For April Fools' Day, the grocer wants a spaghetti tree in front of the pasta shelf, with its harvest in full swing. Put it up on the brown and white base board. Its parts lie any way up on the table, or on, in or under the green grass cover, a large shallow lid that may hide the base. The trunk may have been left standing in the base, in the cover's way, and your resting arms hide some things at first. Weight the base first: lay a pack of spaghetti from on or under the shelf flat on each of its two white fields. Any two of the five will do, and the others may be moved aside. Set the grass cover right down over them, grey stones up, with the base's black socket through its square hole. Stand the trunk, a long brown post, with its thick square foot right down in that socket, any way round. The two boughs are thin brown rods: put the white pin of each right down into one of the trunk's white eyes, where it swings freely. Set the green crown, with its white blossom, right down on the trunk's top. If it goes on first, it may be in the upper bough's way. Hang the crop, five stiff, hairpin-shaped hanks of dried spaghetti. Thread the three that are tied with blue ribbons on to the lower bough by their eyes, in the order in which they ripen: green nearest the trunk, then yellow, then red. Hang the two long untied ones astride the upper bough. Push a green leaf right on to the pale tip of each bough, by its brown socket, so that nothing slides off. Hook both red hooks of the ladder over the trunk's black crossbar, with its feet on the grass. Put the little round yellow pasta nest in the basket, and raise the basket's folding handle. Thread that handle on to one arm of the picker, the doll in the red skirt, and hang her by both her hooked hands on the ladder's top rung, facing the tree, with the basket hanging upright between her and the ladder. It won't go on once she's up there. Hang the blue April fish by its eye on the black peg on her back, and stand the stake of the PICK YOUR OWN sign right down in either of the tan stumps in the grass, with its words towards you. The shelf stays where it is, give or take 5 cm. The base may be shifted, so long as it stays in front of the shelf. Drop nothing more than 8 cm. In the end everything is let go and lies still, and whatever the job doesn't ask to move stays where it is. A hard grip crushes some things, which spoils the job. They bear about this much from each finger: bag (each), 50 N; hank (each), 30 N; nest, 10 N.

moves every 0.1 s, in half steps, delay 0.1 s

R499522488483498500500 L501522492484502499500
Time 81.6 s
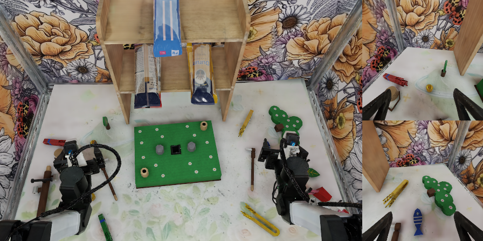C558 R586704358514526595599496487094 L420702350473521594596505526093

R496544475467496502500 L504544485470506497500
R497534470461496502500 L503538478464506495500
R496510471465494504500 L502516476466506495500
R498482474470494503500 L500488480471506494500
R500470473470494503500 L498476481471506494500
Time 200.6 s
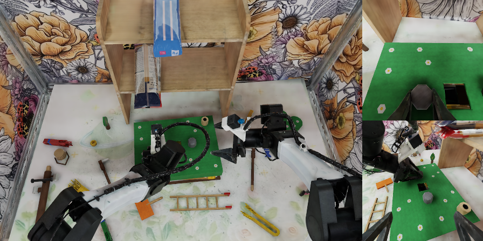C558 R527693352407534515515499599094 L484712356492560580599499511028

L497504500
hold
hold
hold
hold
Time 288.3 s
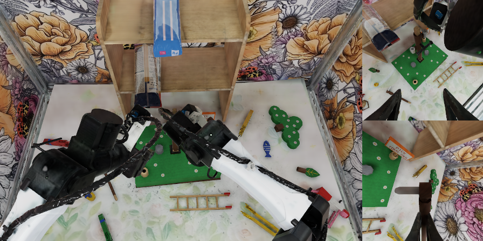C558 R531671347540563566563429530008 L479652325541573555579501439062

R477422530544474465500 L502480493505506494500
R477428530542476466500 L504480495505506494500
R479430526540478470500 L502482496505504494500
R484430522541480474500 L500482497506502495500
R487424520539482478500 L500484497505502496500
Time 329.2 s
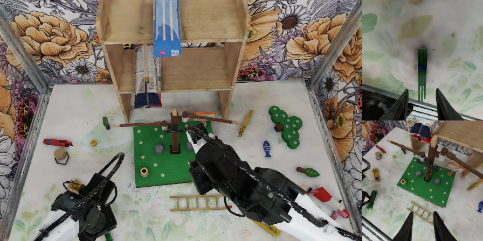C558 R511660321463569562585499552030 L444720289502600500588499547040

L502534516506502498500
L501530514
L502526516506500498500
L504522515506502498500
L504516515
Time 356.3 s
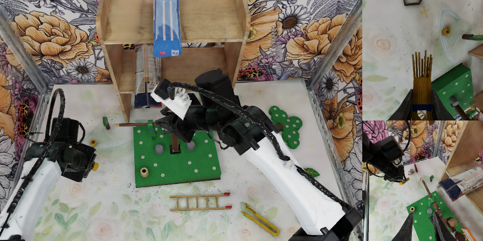C558 R487645343420551533537498593030 L431701335509595529533469589026

R487500502498488504500 L550458537489496436500
R492508496496490501500 L549458536491496434500
R492508493496492501500 L549456536491496434500
R494508495496494501500 L548454537490496433500
R494508495496494501500 L547452540490496433500
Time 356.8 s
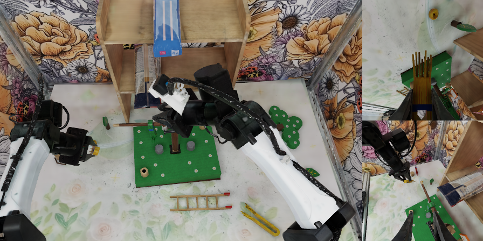C558 R485644345418549531534498594030 L435693344538588527519464591026

R495508496496494501500 L547450540490496433500
R496506498 L546450538490494433500
L538452547494492439500
L528458551498492447500
L521464552499492456500
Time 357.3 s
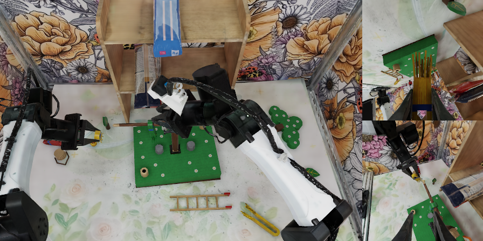C558 R484645344417549527531500595030 L438685352562574527503463593026

L519474536498494464500
L528480527497494470500
L535484524498494474500
L536486525500494477500
L536490518500498480500
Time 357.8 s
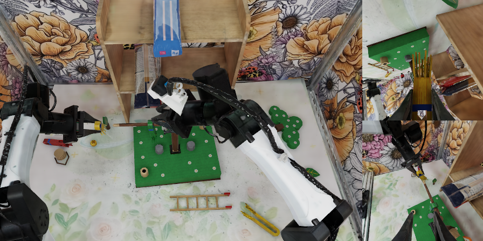C558 R484645344417549527531500595030 L439682358569566531494463593026

L538494507498500484500
L536496498496502485500
L535496494496502485500
L534492492499504486500
L531486494500504487500
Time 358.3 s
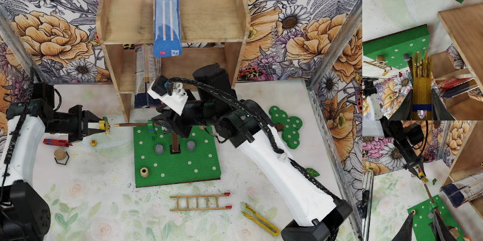C558 R484645344417549527531500595030 L442684358570565530492466594026

L528480497503502488500
L524478499504502489500
L522478499504502489500
L522478499504502489500
L520480500504502489500
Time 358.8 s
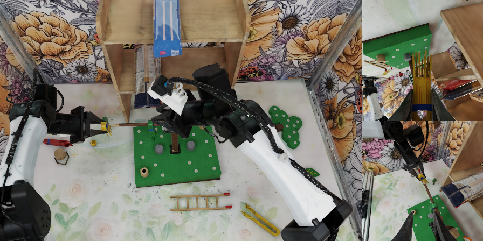C558 R484645344417549527531500595030 L443684358570565529492467594026

L519482498504502489500
L513486500503502490500
L507492500501502494500
L503498500
hold
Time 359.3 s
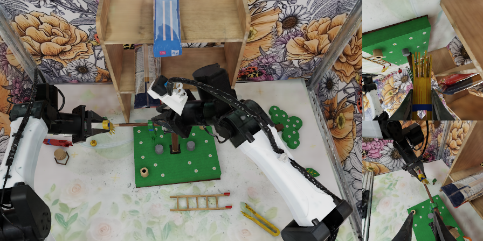C558 R484645344417549527531500595030 L445682358573561530491465593026

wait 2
L508498501501502502500
L517496502501504502500
L520496503503506500500
L512496503
L502496506
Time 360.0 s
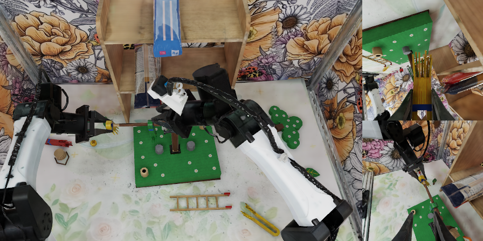C558 R484645344417549527531500595030 L448682357574561528493465594026

L502496506
L508496507503502500500
L510496507
L513496508503504500500
L513496508
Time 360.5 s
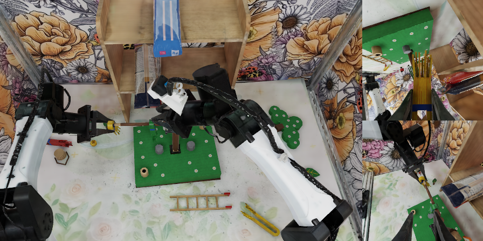C558 R484645344417549527531500595030 L450681357575561527495465594026

L513498508503504500500
L508500507
L503500508
L499502508
L499502508
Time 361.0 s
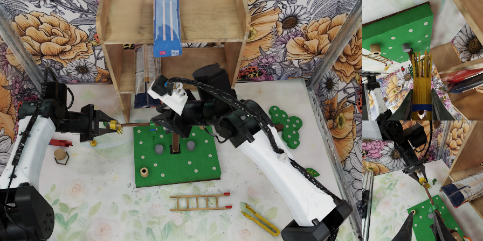C558 R484645344417549527531500595030 L452681357575560526496464593026

L499502508
L499502508
L499506506
L498510504
L500510503
L500508503
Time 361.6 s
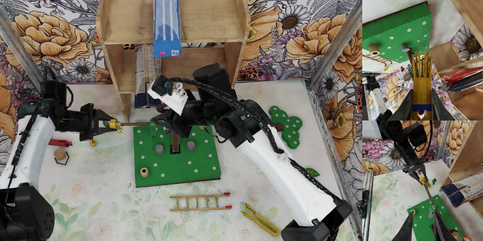C558 R484645344417549527531500595030 L452680358575560527496463593026

L500504503
hold
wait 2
L516496511502496499500
L533494520503492498500
L550494517502492496500
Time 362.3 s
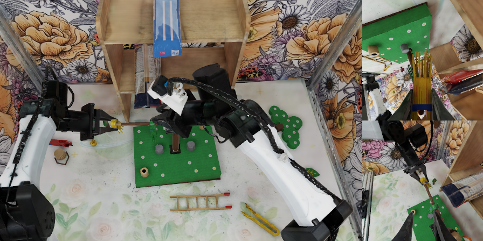C558 R484645344417549527531500595030 L453681359575560527496463593026

L557498510499494496500
L553498500499494496500
L543492498502494499500
L530488497503494500500
L525480496506494501500
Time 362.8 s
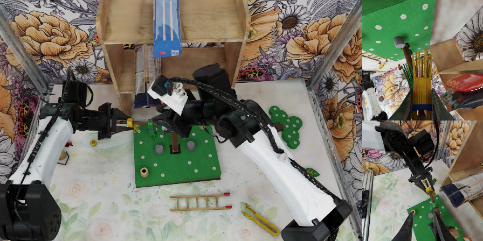C558 R484645344417549527531500595030 L465683360578557525495466594026

L518482497506494501500
L515486494504494502500
L511486494504496502500
L508486491505496504500
L509488488504498505500
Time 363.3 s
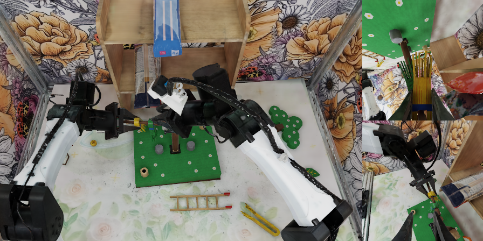C558 R484645344417549527531500595030 L469682360579555525494466594026

L511490484
L511494484501500504500
L508496484
L506498485
L506498485
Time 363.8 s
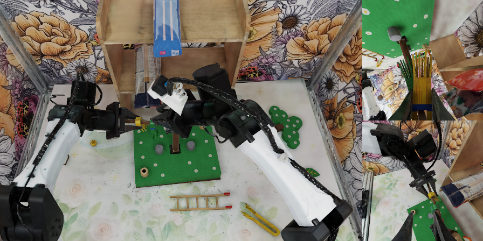C558 R484645344417549527531500595030 L470681360579555526495464593026

L506498485
L506498485
L506498485
L505498486
L506498491
L505498494
L504498495
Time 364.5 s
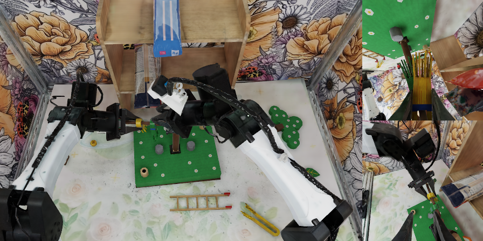C558 R484645344417549527531500595030 L471681359578557526494464593026

L504498495
L502498496
L502498496
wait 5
L502500499499500498522
L502500499499500498522
L502502499499500498514
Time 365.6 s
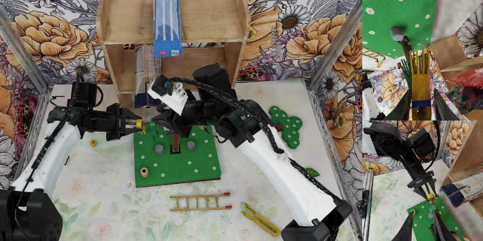C558 R484645344417549527531500595030 L471680358578557526495464593039

L498508504
L496508505
L496508505
L496508505
L498508504
L496508505
L498508504
L498508504
L498508504
L497508502
L497508502
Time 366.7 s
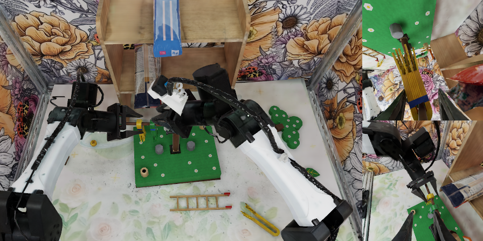C558 R484645344417549527531500595030 L472680358579556526495464593046

L497508502
L498506501
L500504500
hold
hold
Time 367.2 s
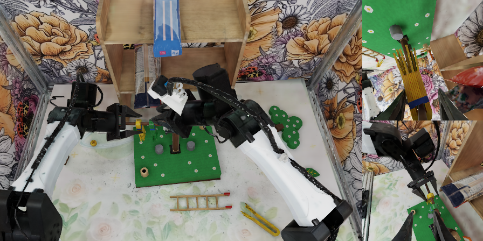C558 R484645344417549527531500595030 L471680359578556526494464593046

L483496478496504501500
L464488459490508503500
L441484454490506510500
L426472461493502518500
L410466480500498527495
L402468489503496538495
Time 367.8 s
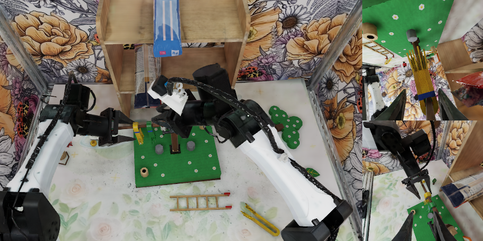C558 R484645344417549527531500595030 L465680353577560519497473596046

L397482502504494549493
L392492509503494558493
L389500518505494564493
L384506522506494565493
L382516523508492567494
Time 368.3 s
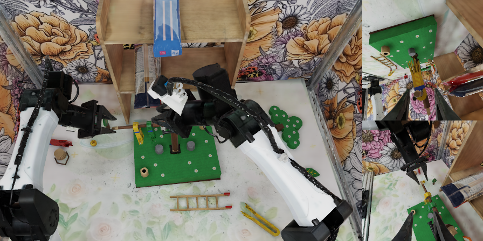C558 R484645344417549527531500595030 L450678356561576522501472596034

L379522526509490566500
L402514519510492553500
L400516520508492554500
L397520522509492556500
L408514524510494550500
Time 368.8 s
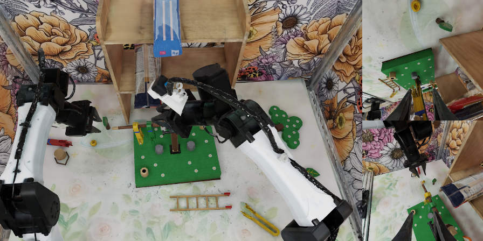C558 R484645344417549527531500595030 L437685359537590522506474596030

L401520524510492553500
L392528523506492555500
L404522519506492548500
L397526522507492552500
L392526523506490555500
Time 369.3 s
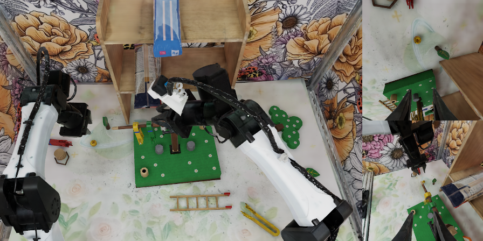C558 R484645344417549527531500595030 L426693362516596522509476597030

L404516519507492550500
L397518522505492554500
L390520523506490558500
L400512520506492551500
L396516518504490555500
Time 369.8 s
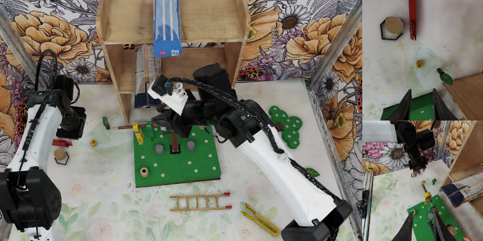C558 R484645344417549527531500595030 L416702364494598521511480597030

L392516519505490556500
L405506516504492549500
L407510512503492548500
L411504512502492546500
L413504508501492544500
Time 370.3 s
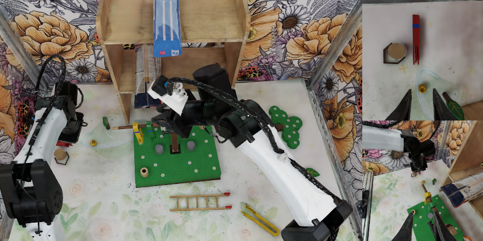C558 R484645344417549527531500595030 L406711365475595518512485598030

L426494508502494536500
L431490504502494533500
L434484505502496533500
L435486504501496532500
L437488502500496530500
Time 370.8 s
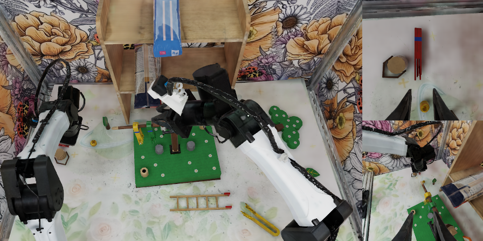C558 R484645344417549527531500595030 L401716366465592516512488598030

L442488499500494527500
L445486496499494526500
L449486496500494523500
L452486496498494521500
L452482496498496521500
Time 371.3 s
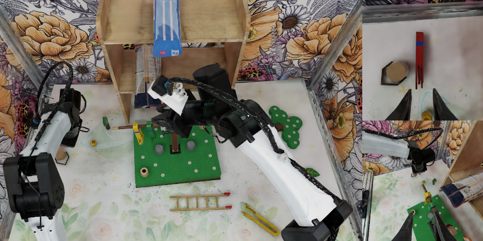C558 R484645344417549527531500595030 L399719366461591514512490599030

L453476498500496520500
L453472498503496520500
L454470499503496520500
L456468498503496520500
L457466500503496520500
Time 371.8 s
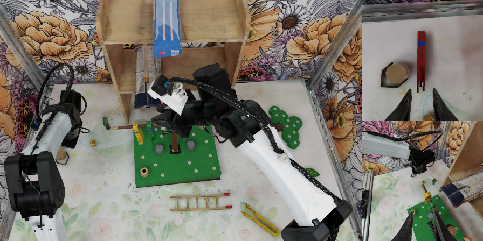C558 R484645344417549527531500595030 L398721365460591513512491599030

L460468500503496518500
L471470502504498515500
L481472504504498512500
L492476506505500506500
L498478507
